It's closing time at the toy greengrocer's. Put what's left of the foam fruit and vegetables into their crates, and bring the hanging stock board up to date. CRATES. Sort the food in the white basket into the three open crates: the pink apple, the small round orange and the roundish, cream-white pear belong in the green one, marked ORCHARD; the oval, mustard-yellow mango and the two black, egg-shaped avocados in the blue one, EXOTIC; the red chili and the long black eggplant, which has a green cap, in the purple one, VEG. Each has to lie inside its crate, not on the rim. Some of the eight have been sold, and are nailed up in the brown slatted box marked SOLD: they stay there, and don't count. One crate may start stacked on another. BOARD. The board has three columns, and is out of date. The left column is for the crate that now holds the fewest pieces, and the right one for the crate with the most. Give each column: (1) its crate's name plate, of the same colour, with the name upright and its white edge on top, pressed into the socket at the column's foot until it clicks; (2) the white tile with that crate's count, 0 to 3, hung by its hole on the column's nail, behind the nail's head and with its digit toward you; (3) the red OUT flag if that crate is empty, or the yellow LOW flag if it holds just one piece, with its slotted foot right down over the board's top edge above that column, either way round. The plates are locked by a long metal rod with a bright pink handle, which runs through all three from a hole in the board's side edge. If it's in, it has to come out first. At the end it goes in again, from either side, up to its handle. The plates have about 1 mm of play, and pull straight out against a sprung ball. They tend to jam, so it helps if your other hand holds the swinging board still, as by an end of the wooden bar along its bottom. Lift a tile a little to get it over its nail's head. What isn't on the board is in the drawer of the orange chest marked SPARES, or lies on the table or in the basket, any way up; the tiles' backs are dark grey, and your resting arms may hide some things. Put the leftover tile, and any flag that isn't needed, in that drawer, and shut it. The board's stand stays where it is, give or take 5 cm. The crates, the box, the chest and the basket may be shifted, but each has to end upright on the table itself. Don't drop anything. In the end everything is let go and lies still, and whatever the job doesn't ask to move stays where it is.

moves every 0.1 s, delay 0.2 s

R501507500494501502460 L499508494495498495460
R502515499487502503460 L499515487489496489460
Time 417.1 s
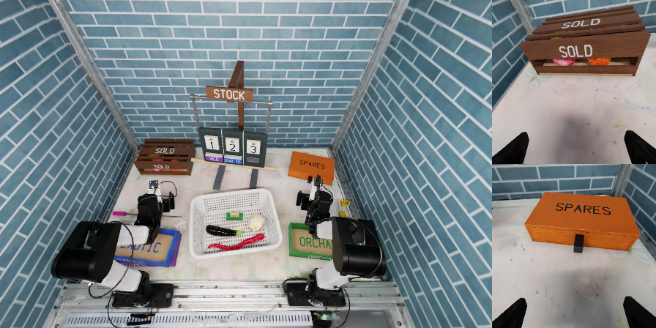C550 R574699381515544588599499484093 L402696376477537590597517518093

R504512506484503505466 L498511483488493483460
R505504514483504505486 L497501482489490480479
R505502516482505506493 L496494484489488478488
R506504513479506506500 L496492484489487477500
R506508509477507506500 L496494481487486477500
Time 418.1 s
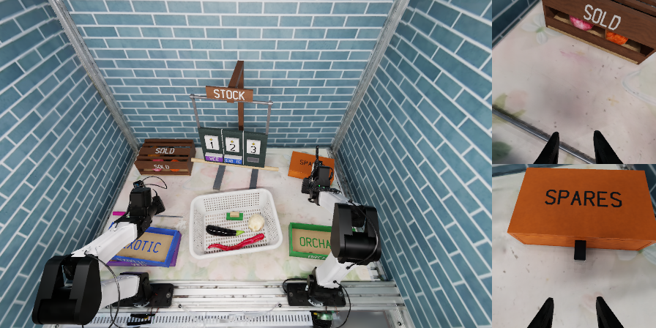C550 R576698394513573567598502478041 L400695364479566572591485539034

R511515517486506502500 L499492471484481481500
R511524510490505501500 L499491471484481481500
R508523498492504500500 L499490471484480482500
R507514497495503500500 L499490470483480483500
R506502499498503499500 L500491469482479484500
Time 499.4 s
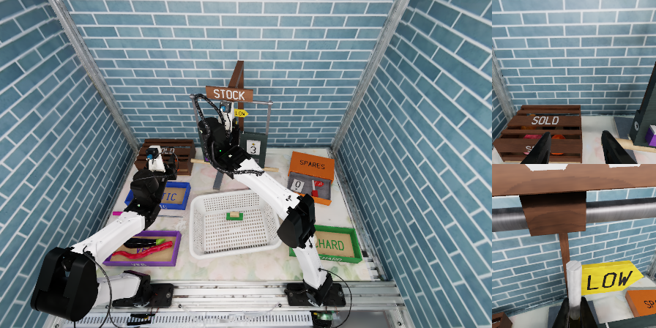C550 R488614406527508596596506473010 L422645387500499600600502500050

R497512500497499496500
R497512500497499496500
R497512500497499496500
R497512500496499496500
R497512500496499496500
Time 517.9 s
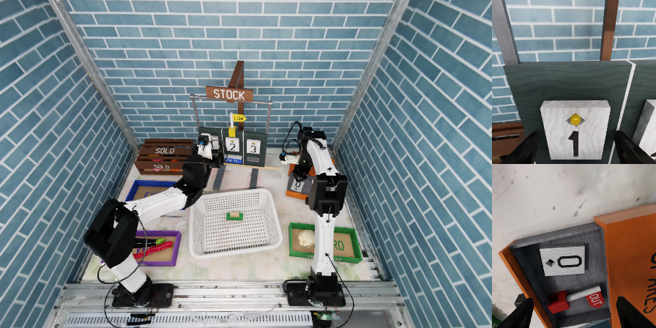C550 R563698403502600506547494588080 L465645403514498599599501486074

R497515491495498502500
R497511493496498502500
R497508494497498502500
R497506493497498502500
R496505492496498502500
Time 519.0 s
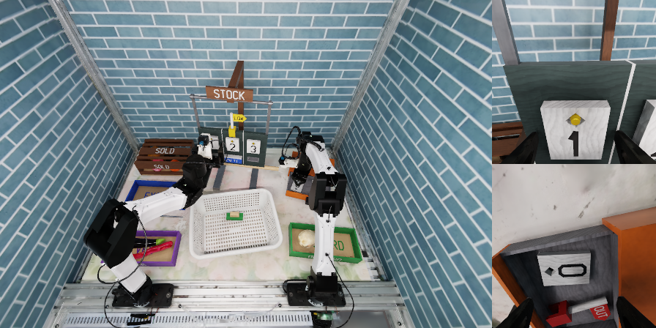C550 R563703402502600504546496589080 L465645403514498599599501486074

R498500496
R499500498
hold
hold
hold
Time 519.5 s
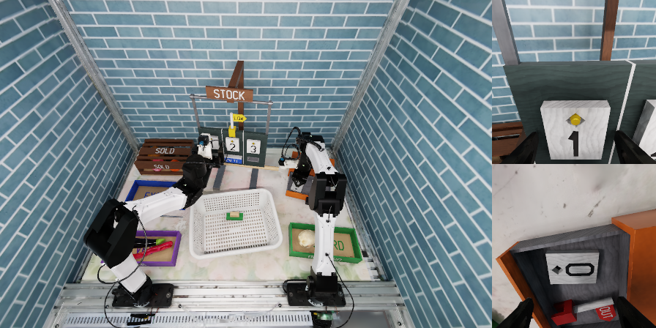C550 R563703400500600501545499589080 L465645403514498599599501486074

hold
L500500500500500501460
L500500500500500501460
L500500500500500501460
L500500500500500500460
L500500500500500500460
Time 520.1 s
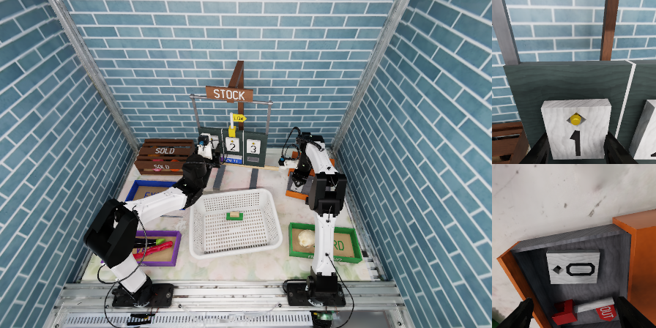C550 R563703400500600501545499589080 L465645403514498599599501486051

L500500500500500500460
R500508500 L500496500
R500515499 L499492500
R500523498 L499492499
R501523497 L499492499
R501514501 L498492499
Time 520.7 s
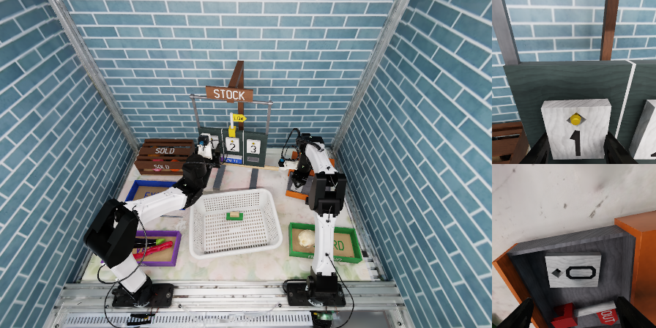C550 R563706399500600500545500589080 L465645403514498599599501486051

R501509503503500500500 L499493495
R500506505504500500500 L499493493
R500507503 L500494491
R500505501 L500494492
R500504501 L499494493
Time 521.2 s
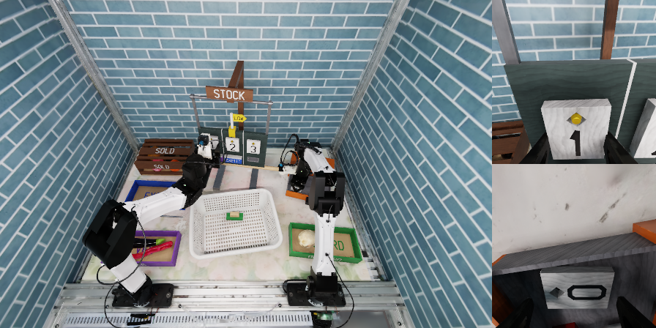C550 R563713399500600500545500589080 L464645403514499599599502486051

R500505500 L499496494
R500507499 L499496494
R500507499 L499496494
R500504500 L500496494
R500502499 L500496496
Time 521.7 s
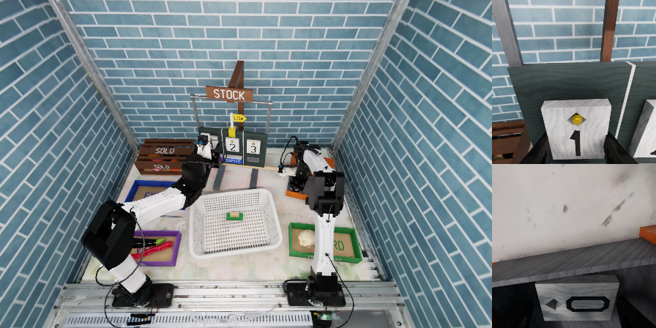C550 R563716399500600500545500589080 L464644402514499599599502486051

L500496498
R500501498 L499497499
R500501498 L499498500
R500501498 L499498500
hold
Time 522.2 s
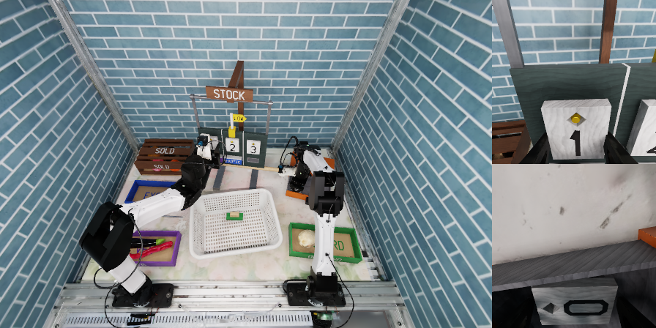C550 R563717400500600501545499589080 L464644401515499599599502486051

hold
hold
hold
hold
hold
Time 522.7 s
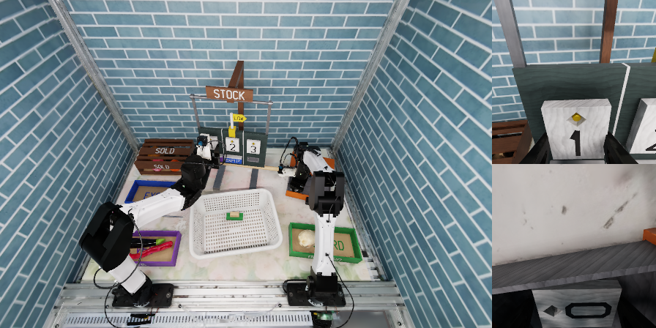C550 R563717399500600501545499589080 L464644401514499599599501486051

hold
R500498500500500500460
R500498500500500500460
R500499500500500500460
R500499500500500500460
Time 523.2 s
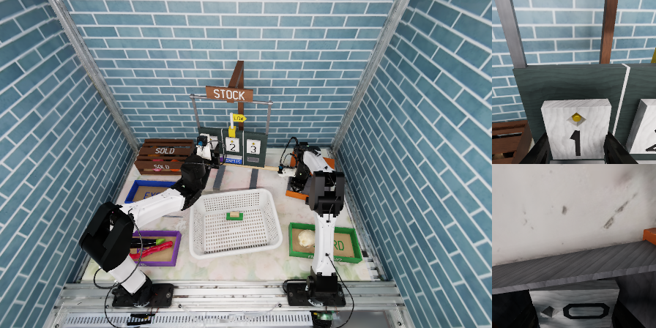C550 R563717399500600501545499589066 L464644401514498599599501486051

R500498500500500500460
R500494500 L500500499
R500489500 L500501498
R500477500 L500501497
R500465501 L500500495
R500457502 L500500494
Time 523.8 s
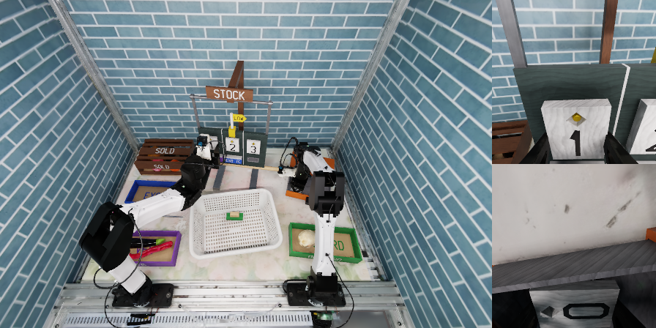C550 R563717399500600500545500589066 L464644401514498599599501486051

R500454499 L500500493
R498461496501505500490 L499500492
R497470493501511500490 L499501491
R496476492501516500490 L499501490
R496479495502519500490 L499501489
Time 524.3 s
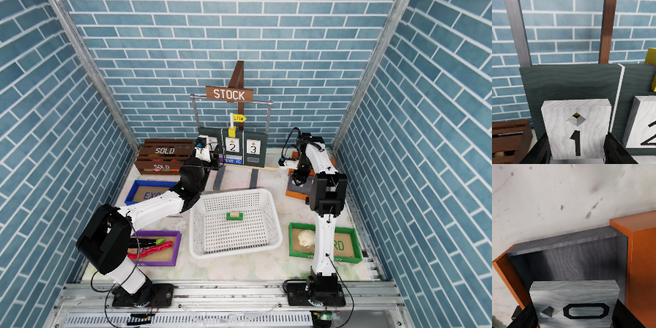C550 R563703400500600503546497589066 L464643399514497599599501486051

R493478494505522500490 L497502480
R491475493507526499490 L495503471
R490476492508524499490 L487503473
R490479498509521498490 L480502482
R492485500508519498490 L474505490498499502490
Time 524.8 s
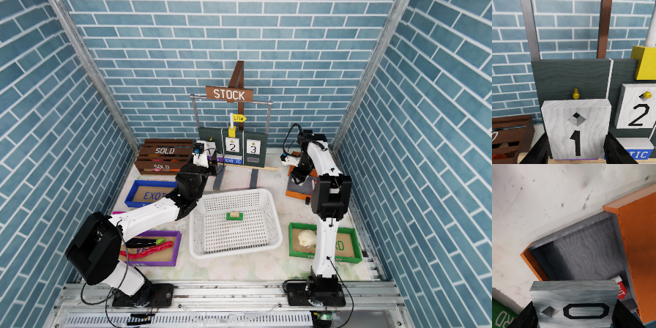C550 R561695397501600506565494576066 L463643391515497599599501485051

R494490501507518498490 L472509494497500502490
R492489498509519498490 L465510497497500502490
R489485496511520497490 L462512498497500503490
R488481496513519497490 L463513499496500503490
R486479499515519498490 L464514499496500503490
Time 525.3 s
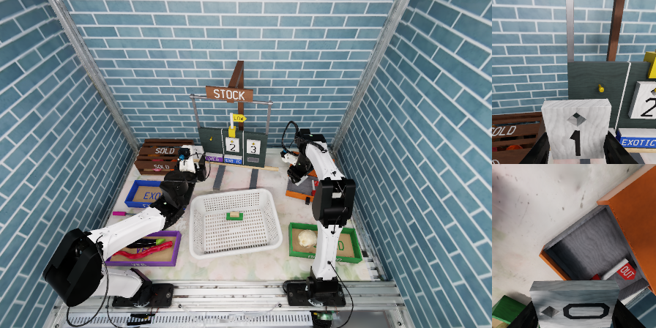C550 R558689392504599512579490560066 L450641385512495599599500488051

R486481499516519498490 L465514499496500503490
R487484499515519499490 L466516499495500503490
R486484500516519500490 L465517500495499503490
R486484502518518501490 L464516499495498502490
R486483503518518501490 L463517499494497502490
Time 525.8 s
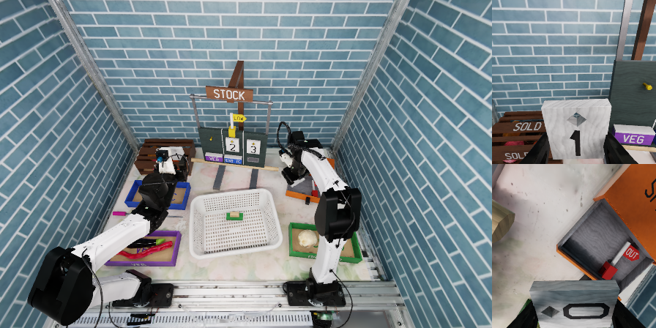C550 R552682387509597523588481543066 L433641384506493600600500494051

R483481505521519503490 L465516499494497502490
R479478507524521505490 L468515499494497502490
R477478508525522507490 L481516501494500502490
R476476511527522509490 L493517502494501501490
R475475515528522511490 L502516503494503501490
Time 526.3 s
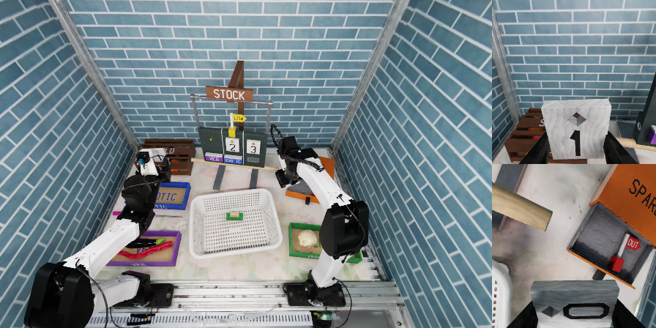C550 R544677382512592537595478524066 L416642382497493600600500503051

R474476515529522512490 L503515503494503501490
R471474517529521514490 L503514503495502501490
R469472518530521515490 L502514503495502501490
R466470520530520517490 L501513503495501501490
R463469520531520518490 L501512503496501501490
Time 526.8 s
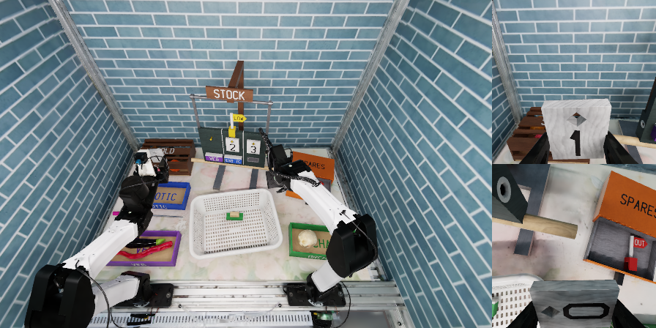C550 R533671380511581557599486501066 L415643382498494600600501502051

R461469521530519519490 L500509502497500501490
R460469521530519520490 L499505501
R461468522530519522490
R461471521528519523490
R461476520526518524490
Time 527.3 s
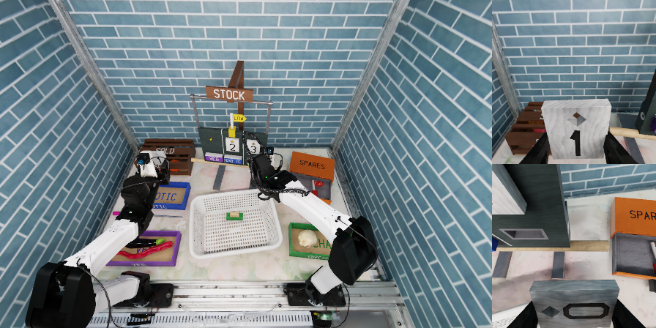C550 R518663381508565575599505485066 L416646383499498600600501501051

R461479520525518524490
R462479519524517525490
R463478517524517526490
R464475516523516528490
R465473516523516529490
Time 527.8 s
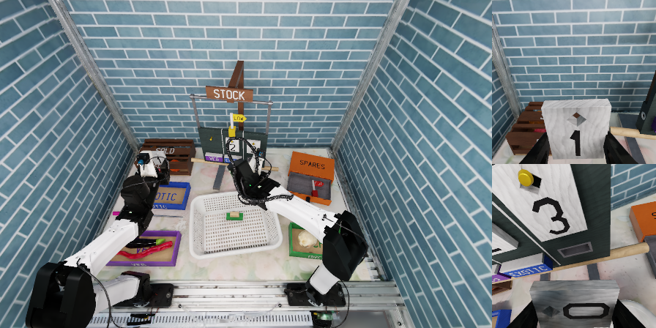C550 R503658383506548587592532476066 L416646383499498600600502501051

R465471515523516531490
R466469514523515532490
R467470513522515532490
R468472511521514533490
R469473511520513533490
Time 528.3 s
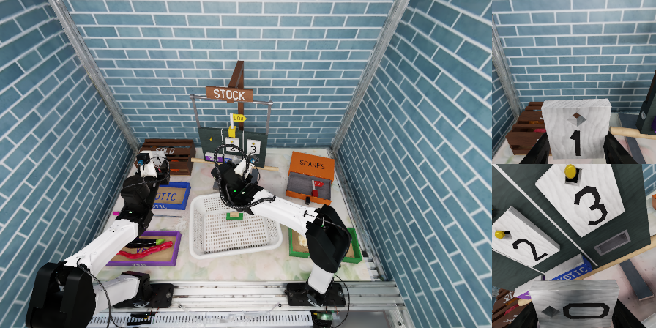C550 R491655385506533594577559475066 L416646383499498600600502501051

R470475509519513533490
R472476508518512533490
R472477507517511534490
R474479506517510534490
R474481506516510534490
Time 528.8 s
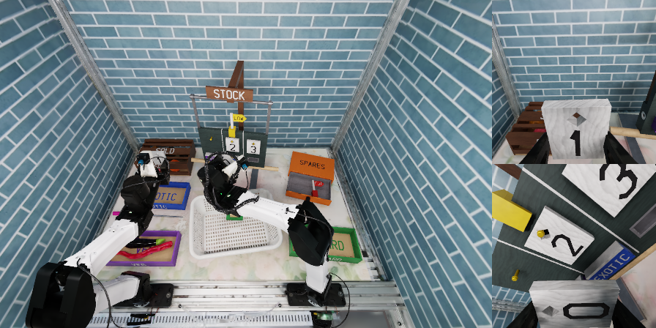C550 R479649387508519598552583480066 L416646383499498600600502501051

R475483507515509534490
R475484507515508534490
R478487512513507532490
R481490515512507528490
R486493514509506522490
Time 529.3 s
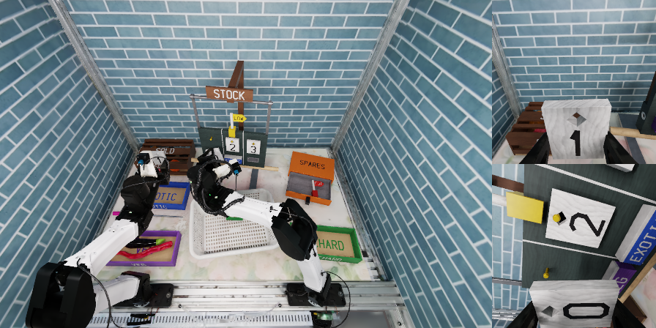C550 R470645389510508599521597490066 L416646383499498600600502501051

R493496514507505515490
R499498514505504511490
R500498514504503508490
R501499513503503507490
R500501513503502506490
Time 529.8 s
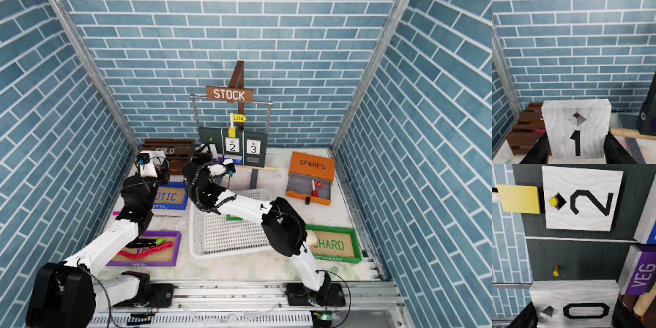C550 R466643393512503599504600497066 L416646383499498600600502501051

R498503513503502505490
R496505514502501504490
R496504516502501504490
R497503514502501504490
R497503510502501503490
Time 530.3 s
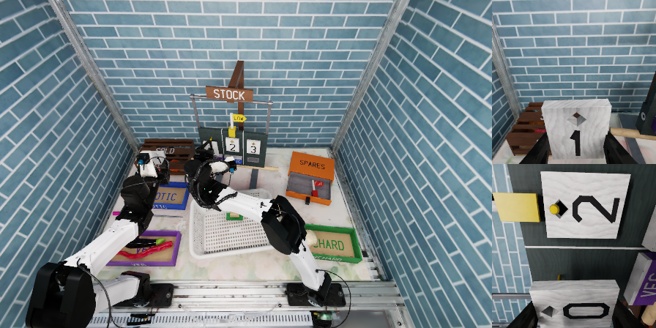C550 R467642396514502599501600498066 L416646383499498600600502501051

R496505507502501503490
R495506506502501503490
R495506506502501503490
R496506506502501503490
R497504505502501502490
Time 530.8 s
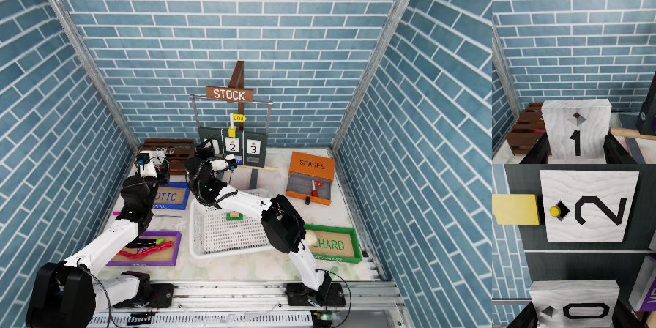C550 R467642398514502599500600498066 L416646383499498600600502501051

R499500503
R501496502
R502495500
R502497500
hold
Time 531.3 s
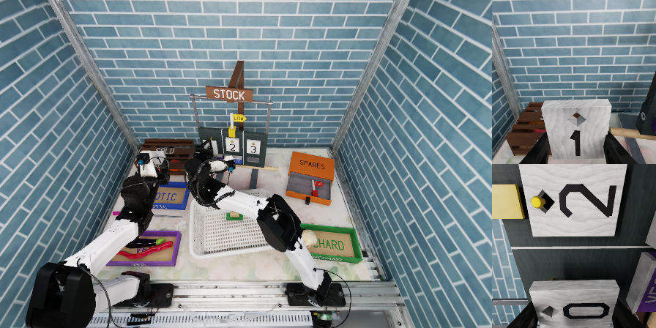C550 R466644399514501599498600500066 L416646383499498600600502501051

hold
hold
R501500502
R501500503499500500490
R501500505
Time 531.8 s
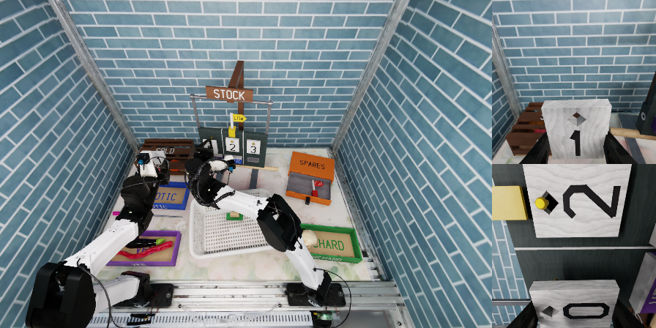C550 R466643399514500599498600500066 L416646383499498600600502501051

R501501506
R500504508
R499506509
R497508507497499499490
R496509508497498499490
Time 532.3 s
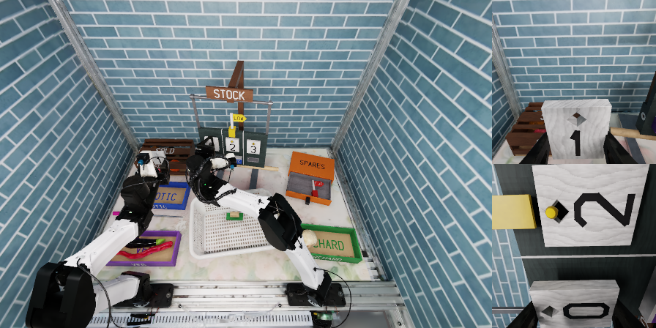C550 R468641401516499599497600501067 L416646383499498600600502501051

R497509509497498499490
R497509507498498499490
R497509508
R497509509
R497508508
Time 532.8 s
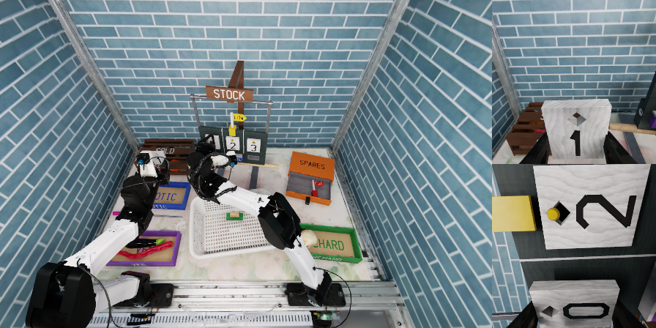C550 R468641403517500599497600500066 L416646383499498600600502501051

R497508507498498499490
R496508504498498499490
R496508503498498499490
R496508503
R496508503
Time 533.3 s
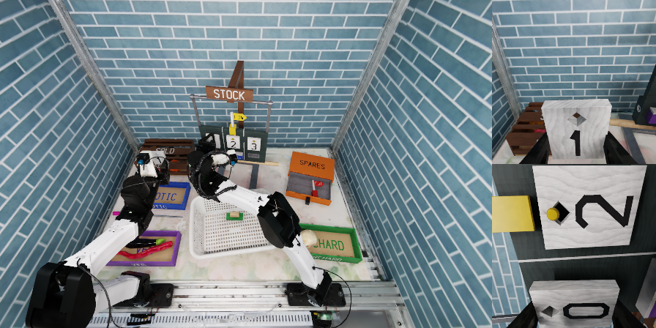C550 R468641405517500599497600500066 L416646383499498600600502501051

R497508503
R498507502
R499505501
R500503501
hold
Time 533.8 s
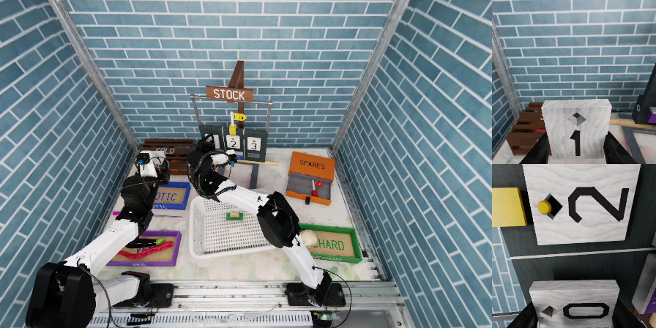C550 R467643406515501599497600499066 L416646383499498600600502501051

hold
R501499498
R501499498
R501499498
R501499499
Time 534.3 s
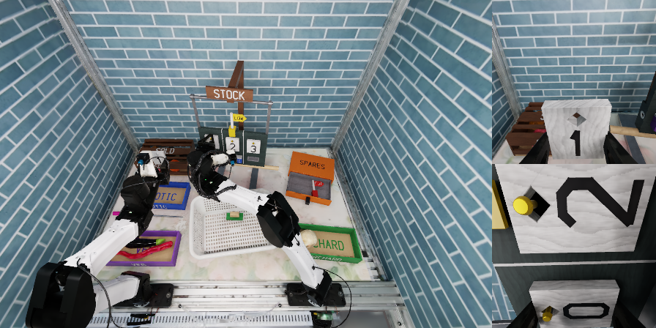C550 R467644406514502599498600498066 L416646383499498600600502501051

hold
hold
hold
hold
hold
hold
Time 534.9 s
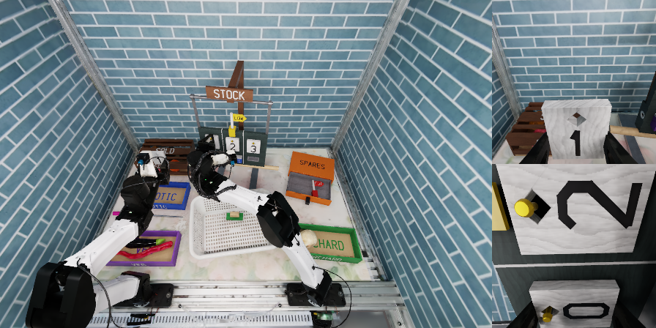C550 R467644406514502599498600498066 L416646383499498600600502501051

R499499499500500500523
R499499499500500500523
R500499499500500500520
hold
hold
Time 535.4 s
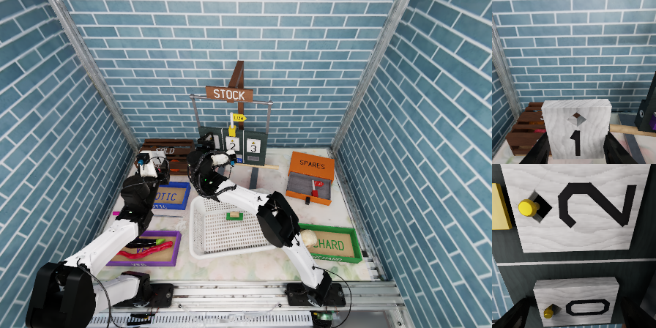C550 R467644406515502599498600498088 L416646383499498600600502501051

hold
R499499494
R498498489499499500500
R498499482
R497496476
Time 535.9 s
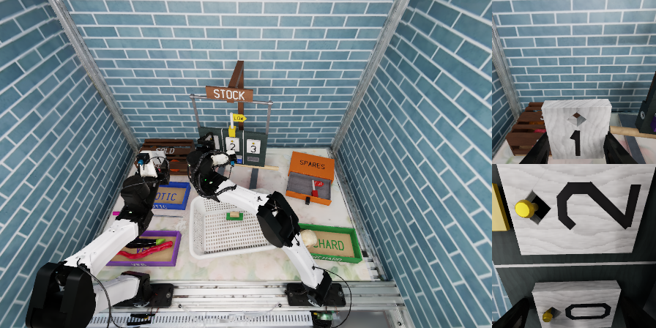C550 R467644406515502599498600498088 L416646383499498600600502501051

R497489470
R498486468
R503486472501500497500
R510483477502501493500
R515481481503502489500
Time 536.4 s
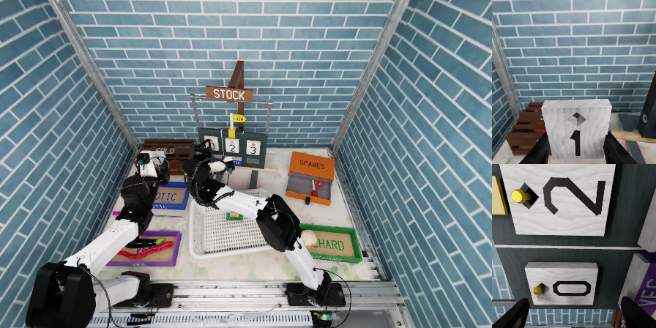C550 R465647398514504599501600496088 L416646383499498600600502501051

R516479482504502487500
R519480482503501482500
R522482483503501478500
R525484484503501475500
R526483486503502474500
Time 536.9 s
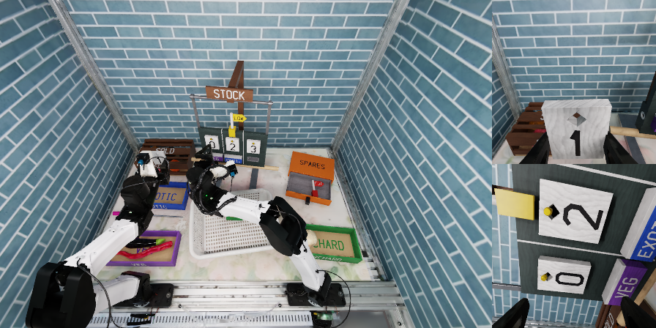C550 R469647392516501599519598496088 L416646383499498600600502501051

R526484487503502474500
R526484488503502474500
R527485488503502473500
R527485490503502473500
R528485491504502473500
